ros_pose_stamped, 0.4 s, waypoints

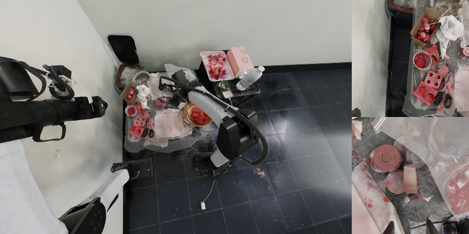R 393 -25 73, 24 38 -90, 85 -53 0, 30. L 282 276 306, 49 1 -87, 2 -100 0, 92. Camera 112 2 654, 28 -8 -96, -11 -99 5
right_pose: {position: {x: 0.3933, y: -0.0246, z: 0.0727}, orientation: {x: -0.851, y: -0.473, z: -0.200, w: 0.110}}
right_gripper: {position: 0.0302}
left_pose: {position: {x: 0.2815, y: 0.2762, z: 0.3062}, orientation: {x: -0.967, y: -0.011, z: -0.253, w: 0.001}}
left_gripper: {position: 0.0918}

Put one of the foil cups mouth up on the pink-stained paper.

right_pose: {position: {x: 0.4042, y: -0.0070, z: 0.0742}, orientation: {x: -0.832, y: -0.496, z: -0.216, w: 0.122}}
right_gripper: {position: 0.0303}
